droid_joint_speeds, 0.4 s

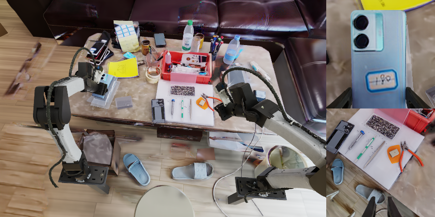R joints 37 75 63 -38 2 2, 289 -187 207, 53 36 -77, 57 -82 0, 17. L joints 5 109 70 -20 6 15, 456 420 68, 52 -7 -85, -20 -98 -4, 72. Camera -198 31 944, 53 3 -85, 7 -100 1

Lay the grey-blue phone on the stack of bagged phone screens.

[0.00, 0.00, 0.00, 0.00, 0.00, 0.00, 0.82, 0.00, 0.06, -0.08, 0.14, 0.00, 0.00, 0.35]
